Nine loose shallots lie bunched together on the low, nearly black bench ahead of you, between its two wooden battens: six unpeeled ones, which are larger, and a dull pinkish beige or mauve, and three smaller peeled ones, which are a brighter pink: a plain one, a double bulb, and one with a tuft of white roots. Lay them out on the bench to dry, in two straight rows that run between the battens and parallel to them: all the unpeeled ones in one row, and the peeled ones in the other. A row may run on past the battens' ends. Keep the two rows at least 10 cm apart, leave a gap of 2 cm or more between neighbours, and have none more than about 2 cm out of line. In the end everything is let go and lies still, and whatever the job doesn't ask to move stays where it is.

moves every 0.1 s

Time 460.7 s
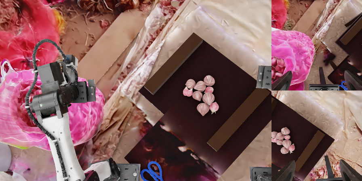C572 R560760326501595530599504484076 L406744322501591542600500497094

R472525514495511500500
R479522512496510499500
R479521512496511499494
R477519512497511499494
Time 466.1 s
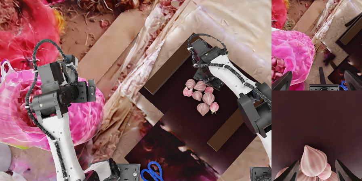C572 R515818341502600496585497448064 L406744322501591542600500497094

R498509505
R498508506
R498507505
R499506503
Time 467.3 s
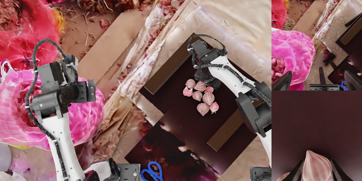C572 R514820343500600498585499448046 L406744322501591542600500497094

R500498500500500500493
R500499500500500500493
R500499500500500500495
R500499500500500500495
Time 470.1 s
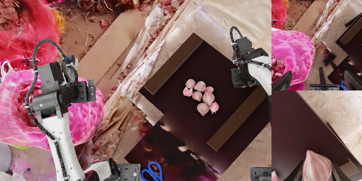C572 R547817339501600497600499506044 L406744322501591542600500497094

R502506505
R502505504
R503504503
R503504503
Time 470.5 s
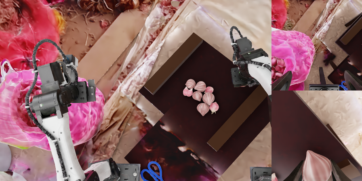C572 R547818339500600498600500506044 L406744322501591542600500497094

R503503502
R502502501
hold
hold
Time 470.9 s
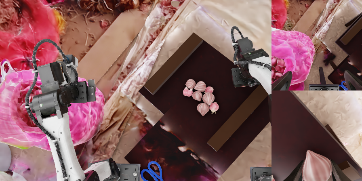C572 R547818340500600498600500506044 L406744322501591542600500497094

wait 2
R500502500
R500506500
R500505500500500500526
R500504500499500500526
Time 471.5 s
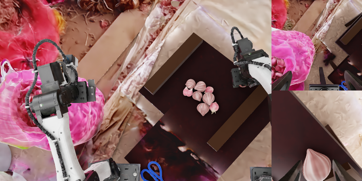C572 R547819340500600498600500506061 L406744322501591542600500497094

R500502500499500500515
hold
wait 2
R500488501
R500476501
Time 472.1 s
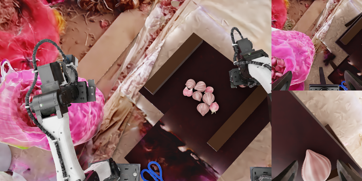C572 R547820340500600498600500506069 L406744322501591542600500497094

R496459499500505500500
R493445495500510501500
R482447485501518501500
R471451476501524502500
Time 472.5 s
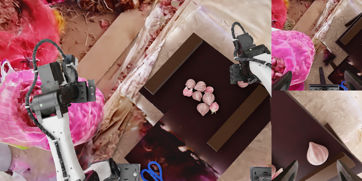C572 R546810340500600499600500497069 L406744322501591542600500497094

R474464477501519502500
R469477474500521502495
R469486471499524502495
R475489473499521502500
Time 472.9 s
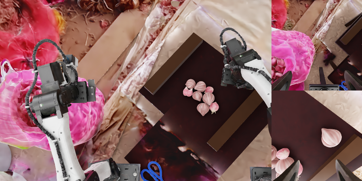C572 R537807334500600499598500479065 L406744322501591542600500497094

R469489473500522503495
R466488474502525504495
R472487479502522504500
R467487479503523504500
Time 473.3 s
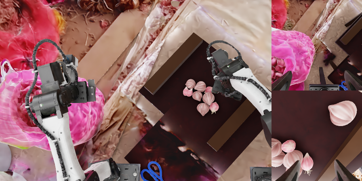C572 R529807326501600497592498462060 L406744322501591542600500497094

R464488480504526505500
R471488483504522504500
R468488481504522504500
R471488484504522505500
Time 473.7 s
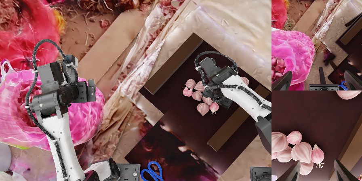C572 R520808321500600498583499445060 L406744322501591542600500497094

R472488483504522505500
R479488487504516504500
R481487489503515504500
R483487491503513504500
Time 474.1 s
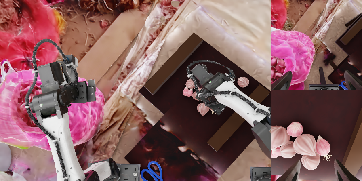C572 R515808318499600499575500434060 L406744322501591542600500497094

R483487490503512504500
R483487490503510504500
R485488491503509503500
R487488492503509503500
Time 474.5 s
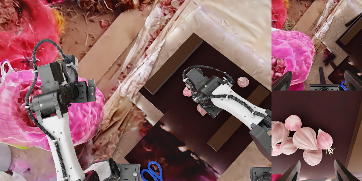C572 R511808315498600500568501427060 L406744322501591542600500497094

R487488493503508503500
R487488493503508503500
R489488494503506503500
R491488496503504503500
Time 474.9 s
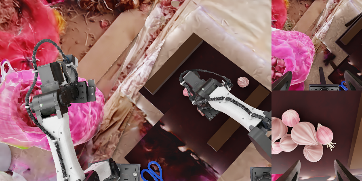C572 R509808313498600500564501423060 L406744322501591542600500497094

R493488498503503503500
R494488498503502502500
R494488498503501502500
R495488498503501502500
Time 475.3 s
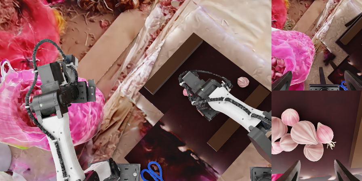C572 R508808313498600500563502422060 L406744322501591542600500497094

R495488499503501502500
R497490500503501502500
R499494500
hold
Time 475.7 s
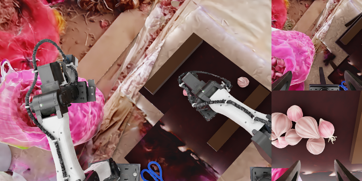C572 R507805313495600503562505422060 L406744322501591542600500497094

R501501500
R502502500
R501502500
R501502500
R501502500
R501502499
R501502499
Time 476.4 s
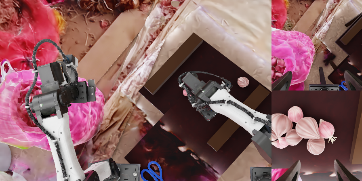C572 R507805313496600504562506422060 L406744322501591542600500497094

hold
hold
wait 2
R498511500
R497522501
